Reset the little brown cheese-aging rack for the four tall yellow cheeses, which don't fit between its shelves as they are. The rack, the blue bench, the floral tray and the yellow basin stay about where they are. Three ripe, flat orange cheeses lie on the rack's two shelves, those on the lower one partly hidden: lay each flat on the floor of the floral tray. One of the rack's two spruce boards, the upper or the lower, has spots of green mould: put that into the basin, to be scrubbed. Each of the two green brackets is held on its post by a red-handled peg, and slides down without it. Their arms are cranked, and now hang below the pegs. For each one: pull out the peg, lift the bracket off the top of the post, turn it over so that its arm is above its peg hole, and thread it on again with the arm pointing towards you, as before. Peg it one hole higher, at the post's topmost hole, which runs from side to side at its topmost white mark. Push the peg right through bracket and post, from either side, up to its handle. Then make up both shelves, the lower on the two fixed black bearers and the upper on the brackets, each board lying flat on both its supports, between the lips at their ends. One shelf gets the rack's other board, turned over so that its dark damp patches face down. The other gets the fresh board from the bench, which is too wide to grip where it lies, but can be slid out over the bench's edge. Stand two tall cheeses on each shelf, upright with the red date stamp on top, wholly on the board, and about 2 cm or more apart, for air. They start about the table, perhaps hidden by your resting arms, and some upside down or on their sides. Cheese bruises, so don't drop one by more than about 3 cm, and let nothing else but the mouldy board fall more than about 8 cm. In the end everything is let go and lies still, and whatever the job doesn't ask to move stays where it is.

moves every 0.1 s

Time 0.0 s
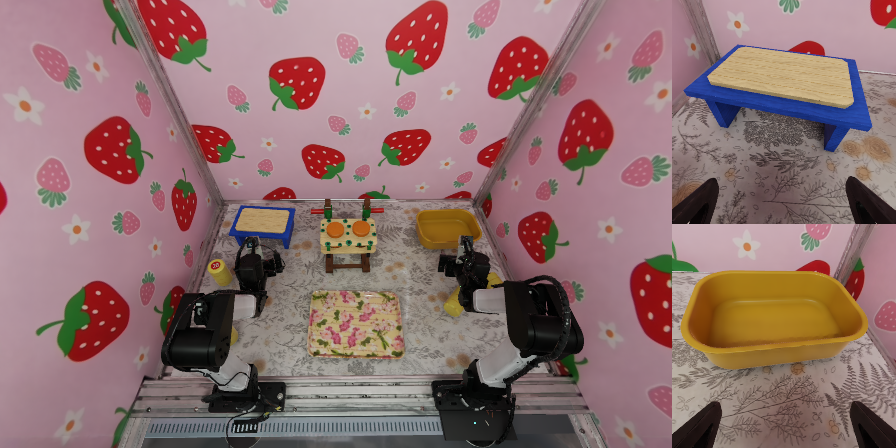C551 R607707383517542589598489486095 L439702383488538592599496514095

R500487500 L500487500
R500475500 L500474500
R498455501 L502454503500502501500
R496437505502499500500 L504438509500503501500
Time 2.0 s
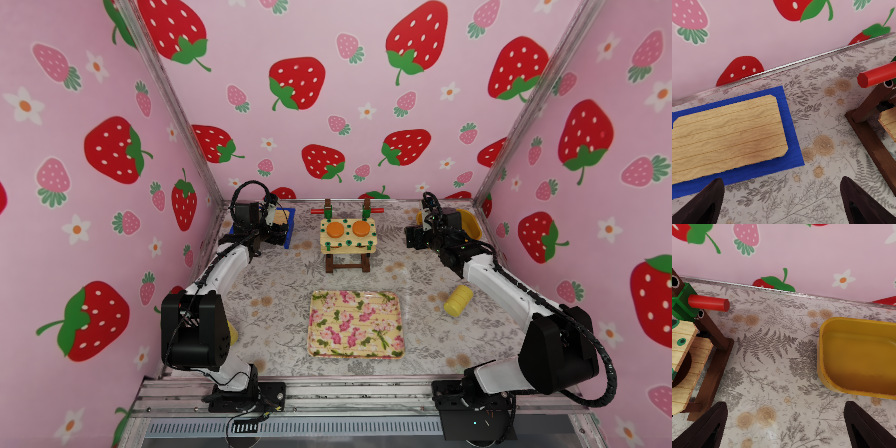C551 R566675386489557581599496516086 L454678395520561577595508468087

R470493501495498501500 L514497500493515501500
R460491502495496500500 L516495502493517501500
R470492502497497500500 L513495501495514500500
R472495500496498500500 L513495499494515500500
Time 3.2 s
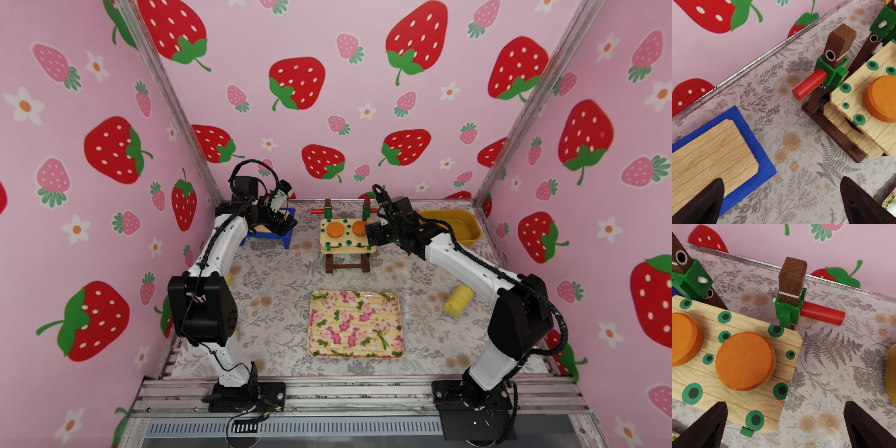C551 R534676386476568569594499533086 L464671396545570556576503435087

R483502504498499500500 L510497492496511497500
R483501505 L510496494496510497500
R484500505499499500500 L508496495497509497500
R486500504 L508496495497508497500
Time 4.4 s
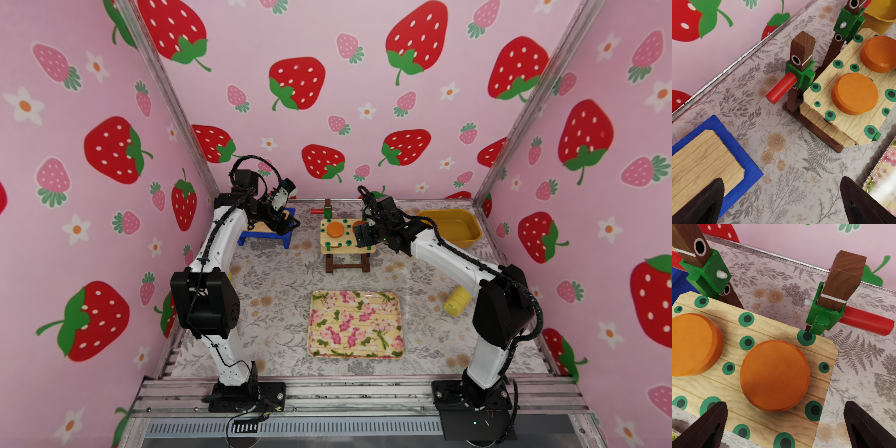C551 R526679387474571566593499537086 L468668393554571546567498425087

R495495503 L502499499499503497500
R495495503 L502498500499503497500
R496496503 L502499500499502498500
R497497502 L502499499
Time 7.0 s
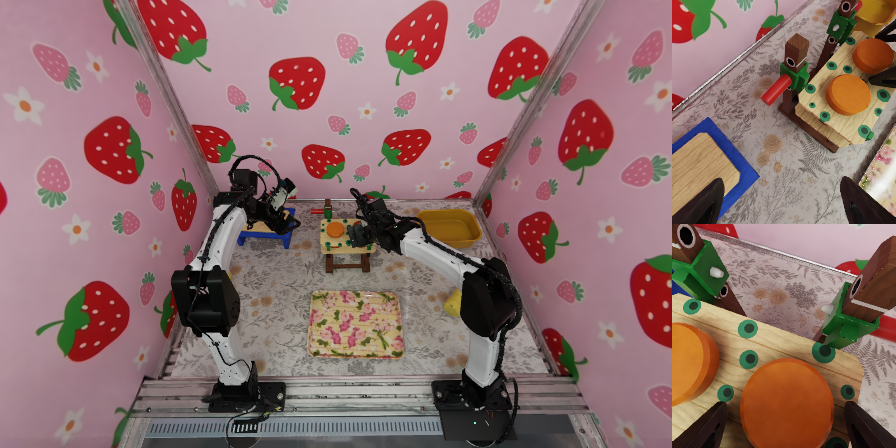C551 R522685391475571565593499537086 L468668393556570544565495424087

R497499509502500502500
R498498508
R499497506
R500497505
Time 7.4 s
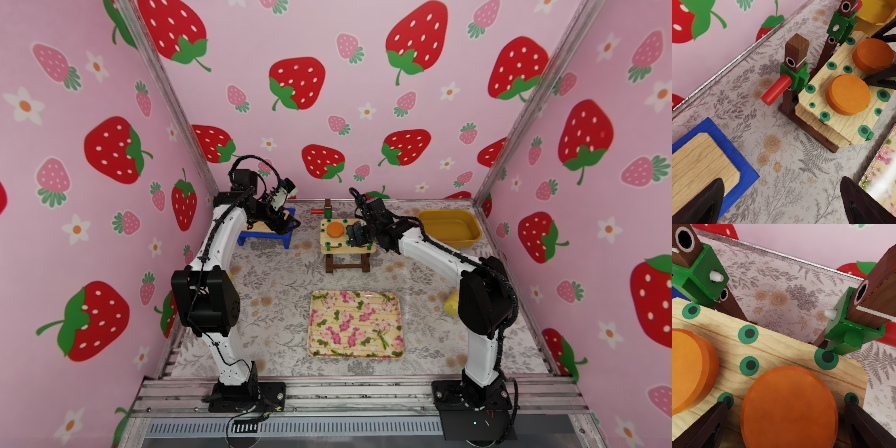C551 R521686392475571566593499537086 L468668393556570544565495424087

R500497504
R500497504
R499497503
R499498502
hold
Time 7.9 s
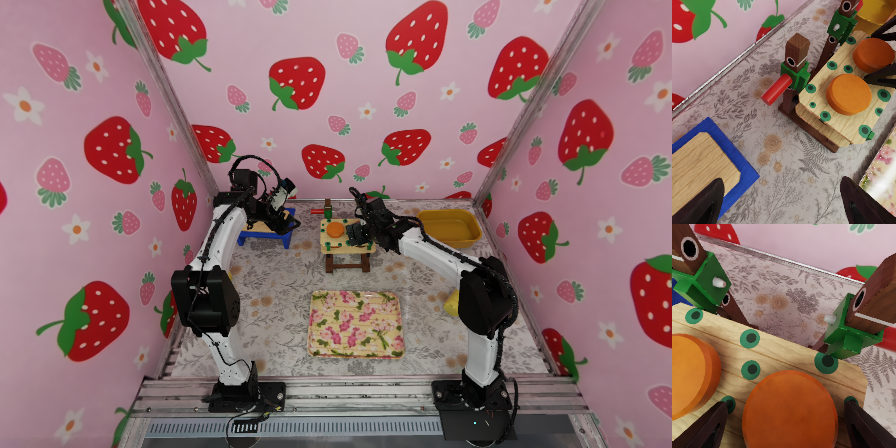C551 R521685393474570567593499537086 L468668393556570544565496424087

hold
hold
hold
hold
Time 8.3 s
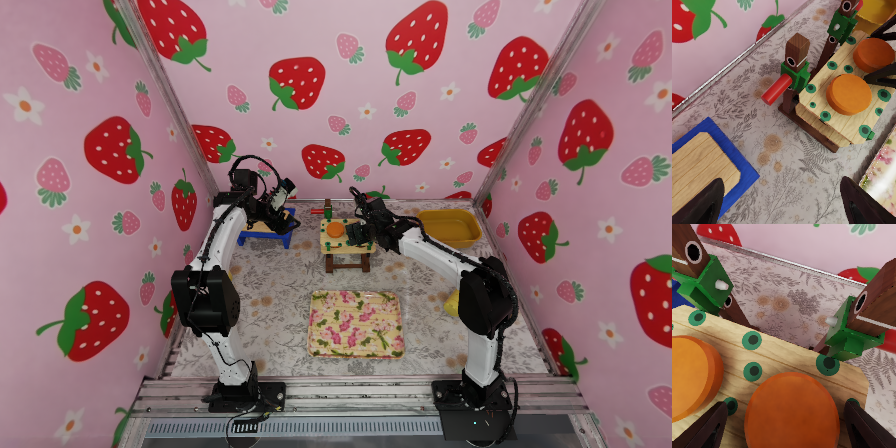C551 R521685393474570567593500537086 L468668393556570544565496424087

hold
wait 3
R501501500500500500467 L509501501499497501500
R501501500500500500466 L519503501497493503500
R500501499500500500483 L531504500496487504500
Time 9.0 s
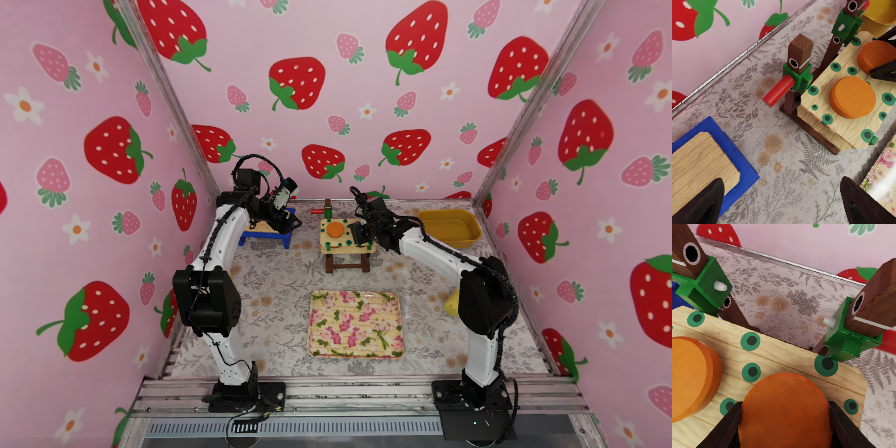C551 R521684393473570567593500537059 L471668394553572545567496426087

R500501499500500500494 L541505498496483505500
R501502499500500500494 L531504498497483504500
R500502499500500500494 L526503498499479503500
R500502499500500499504 L525502498500476501500
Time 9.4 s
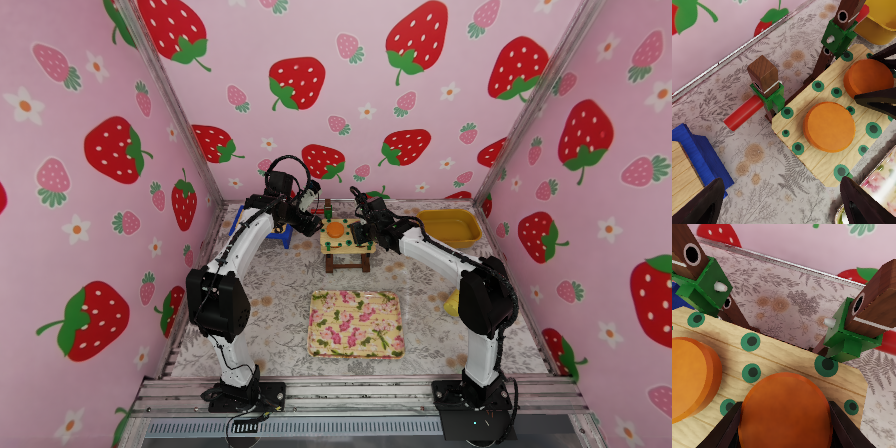C551 R521684393473569567593500537060 L485670392544575548576497435087

L518502498501478501500
R501492498500500499490 L524505497503478499500
R501482498 L525509496505477498500
R501481498 L517508498504480498500
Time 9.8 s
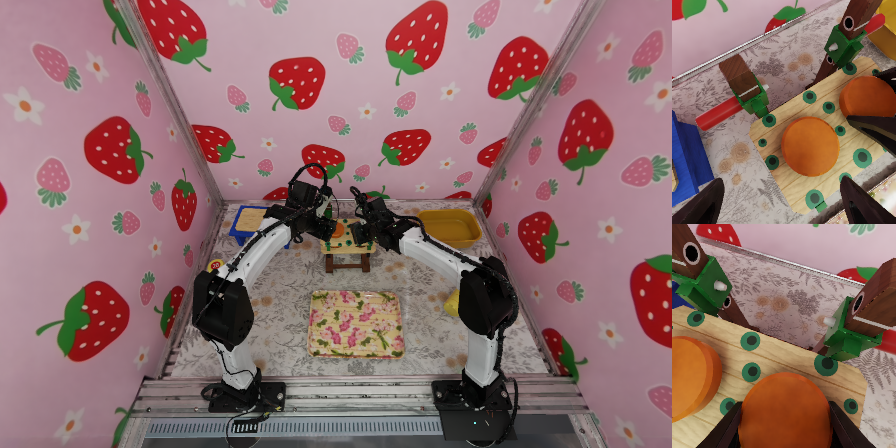C551 R521684393473570567593500537059 L494673390536576555585498447087

R504473487 L515508499505481497500
R508467476501499500490 L513508500507482496500
R508468477 L505508501506485497500
R512466469 L502504501505488498500
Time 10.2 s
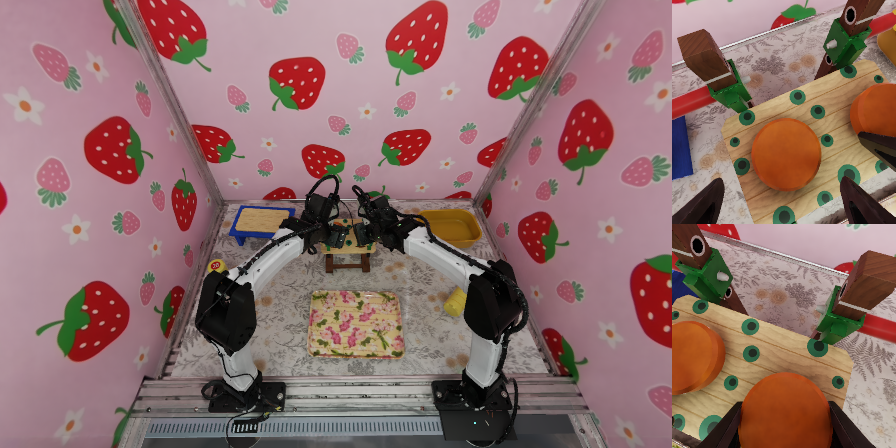C551 R523680389474571565593500537059 L501679388529574561592498460087

R512471463503498502490 L501497502505491497500
R515479454 L501498501505492498500
R511481465 L499500499503494499500
R509484467502499502490 L500499498502496499500
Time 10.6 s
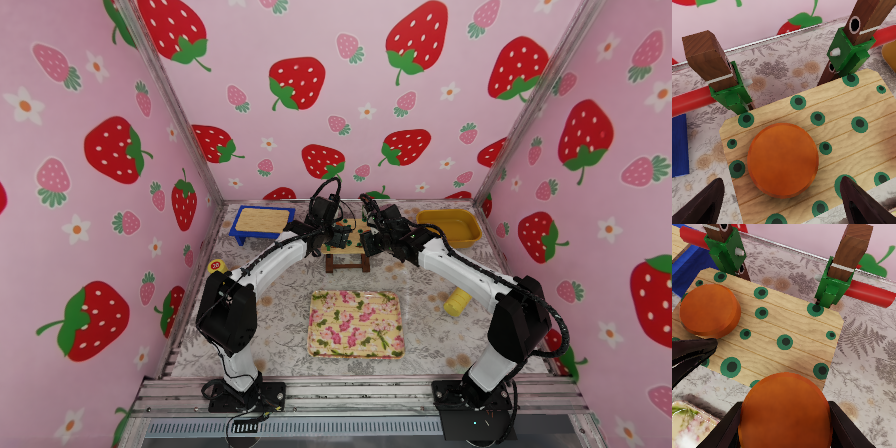C551 R528677377473572564592500539059 L502679389526571565594497465087

R510490465 L498498499502497499500
R513497458502499501490 L497498499502498500500
R509491468503500502490 L497499499
R504493473505500503490 L497498499
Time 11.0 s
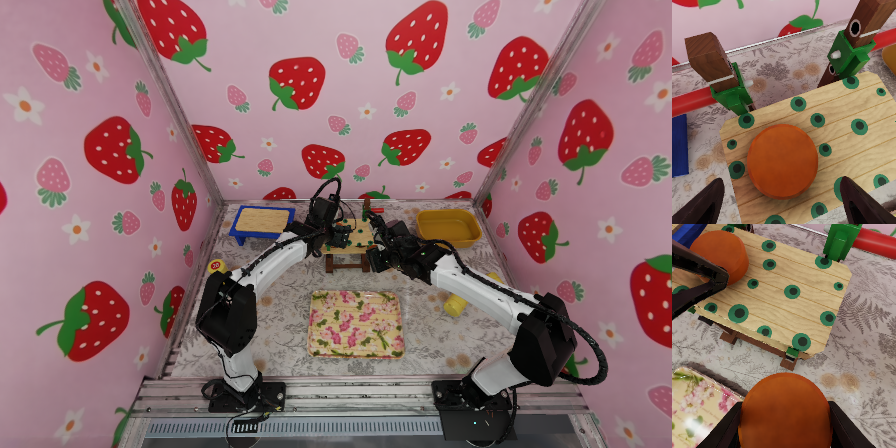C551 R531681365472574562591500542059 L502679389526571566594497466087

R502499475505501504490 L497498499
R503511468504500503490 L499498499
R502504477504501503490
R499503481505501504490
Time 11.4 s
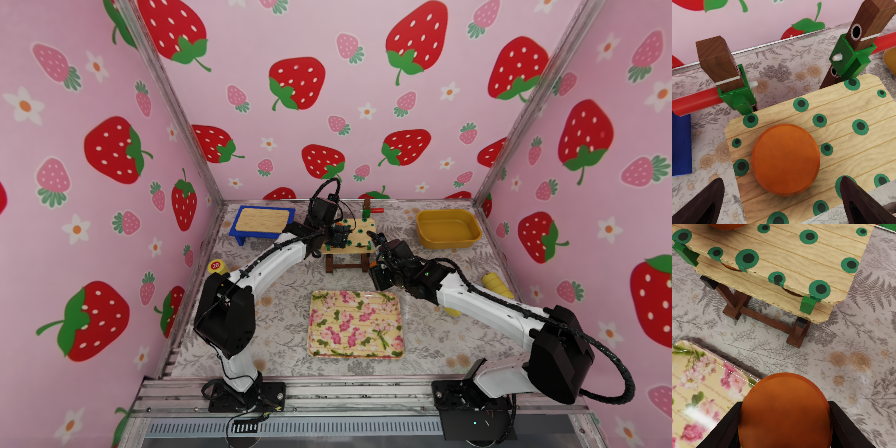C551 R533688355472575560590499544059 L501678389525570567594498467087

R496505484506502504490
R496514478506501504490
R496509484505501504490
R498507485506502505490
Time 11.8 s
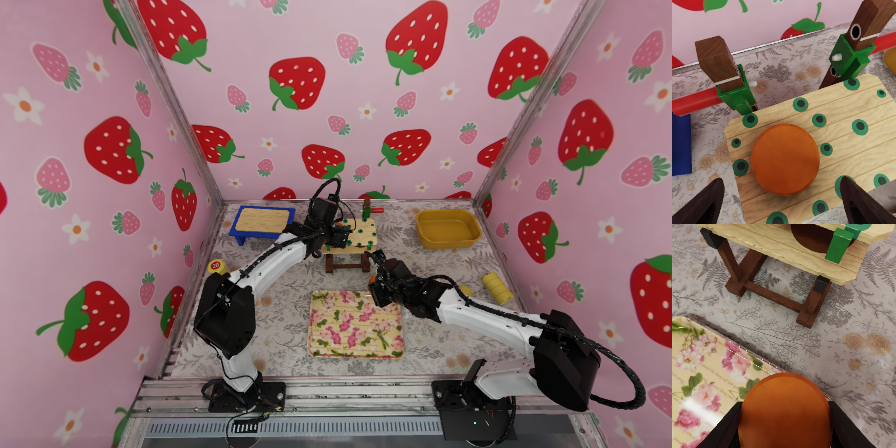C551 R533697347471575559589499545059 L502678389525570567594498467087

R499506486507503506490
R500512480507502505490
R499506486506502505490
R501506487506502505490
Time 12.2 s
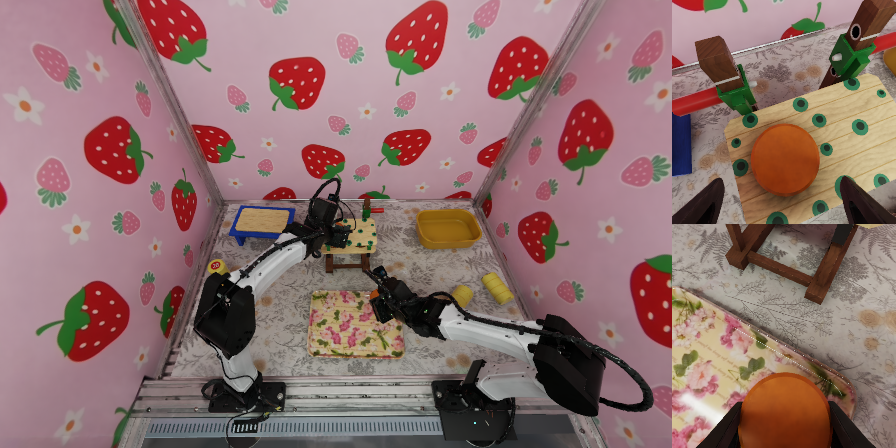C551 R534706339470575560589498546059 L502678389525570567594498467087

R502506486506502506490
R505511481506502505490
R503505488505502505490
R500504496505503505490
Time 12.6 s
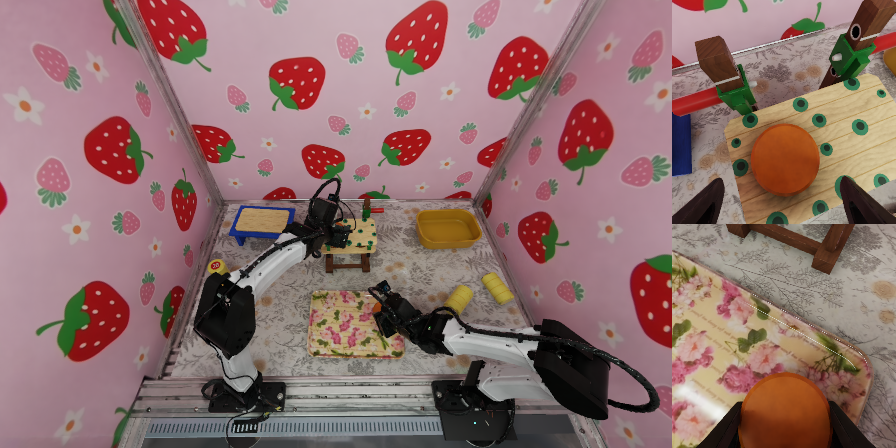C551 R537713332470574560588498547059 L502678389525570567594498467087

R497502502506503506490
R497505501506502505490
R498507500504502503490
R497505502504502503490
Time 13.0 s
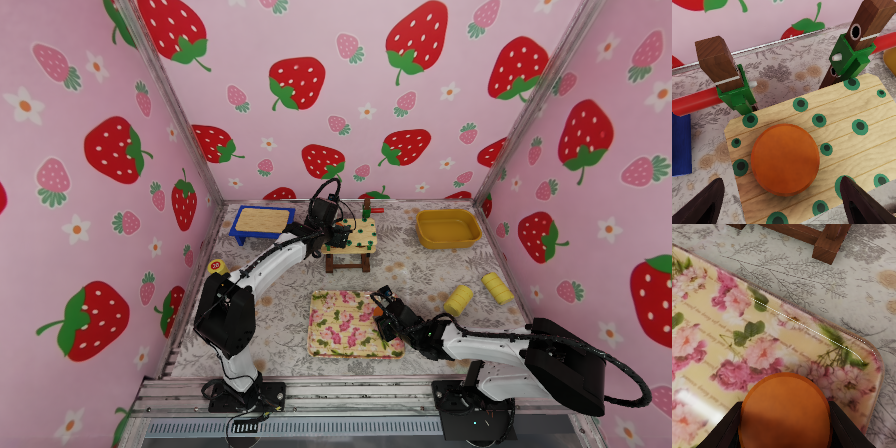C551 R537717331468573561588499547059 L502678389525570567594498467087

R496502504504502503490
R496502504504502503490
R497502504503502502490
R497502504503502502490
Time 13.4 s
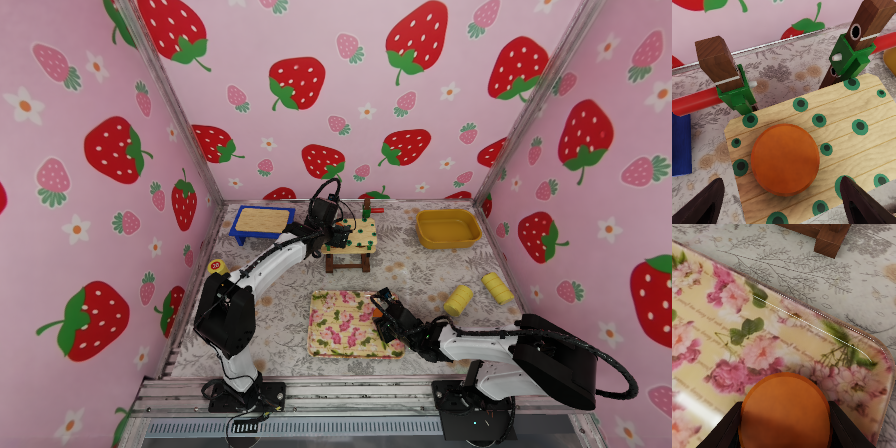C551 R537720331468572562589500546059 L502678389525570567594498467087

R497502504503502502490
R497503503503502502490
R498500503503502502490
R498497503503502502490
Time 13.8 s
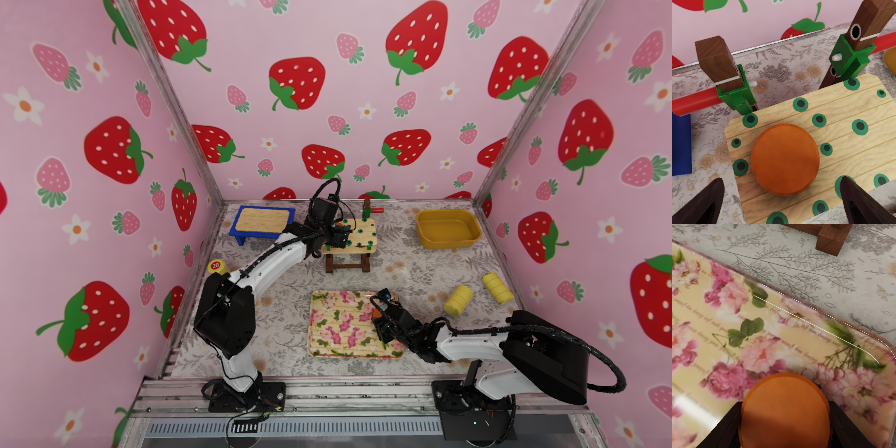C551 R537722331467571563589501546059 L502678389525570567594498467087

R499497502
R499497502
R499497502502501500521
R500497501502501500521
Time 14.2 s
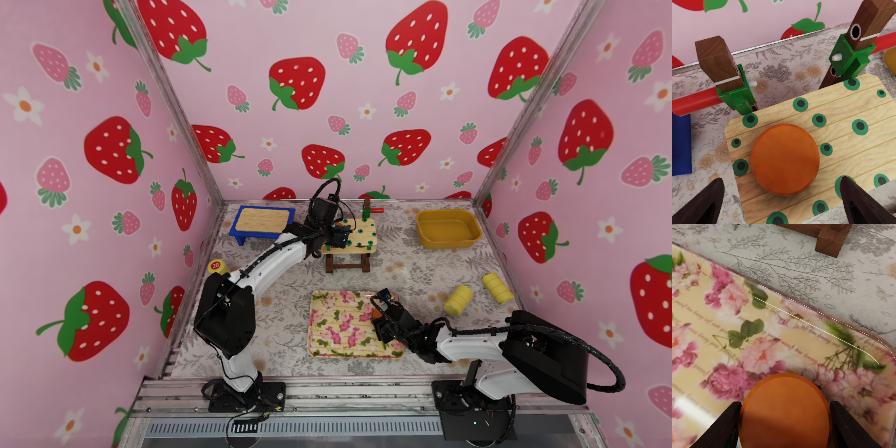C551 R536722332467570563589501546072 L502678389525570567594498467087

R500498501501501500515
hold
hold
hold
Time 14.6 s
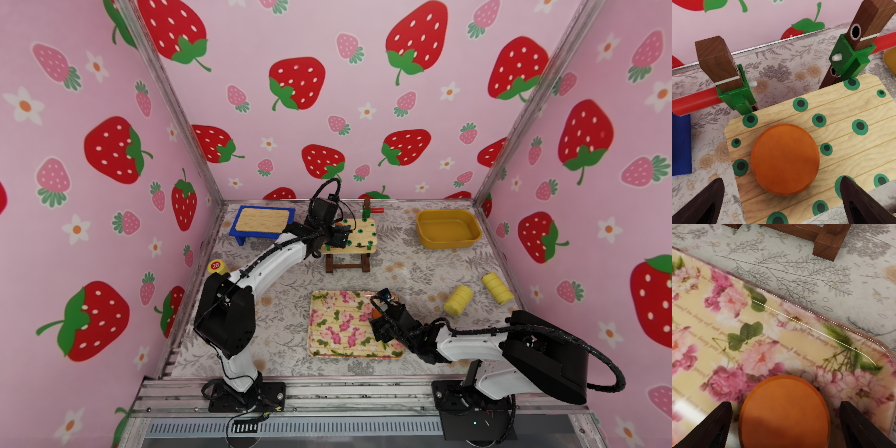C551 R536721332467569564589500545080 L502678389525570567594498467087

hold
hold
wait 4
L501503502
L502505504
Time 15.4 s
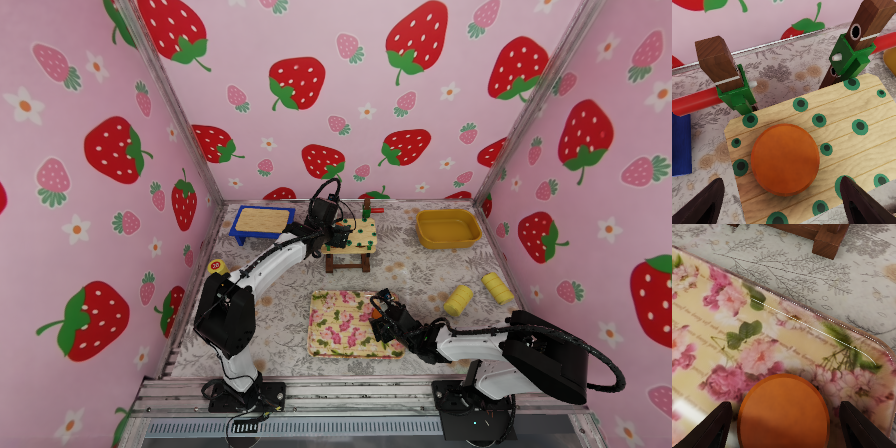C551 R537722332468570564589500545080 L502678389525570567594498467087

L503506506
R499499500 L504508508
R498498501 L505509509500500499500
R498498501 L506508510
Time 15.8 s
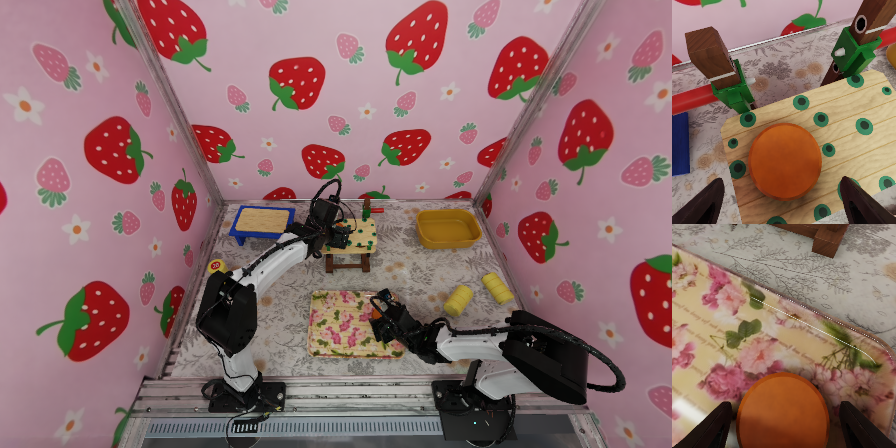C551 R537722332468570564589500545080 L502680389525571566594498467087

R498498501 L505506511
R498498501 L505506512
R498498501 L505507513
R498498501 L504505511
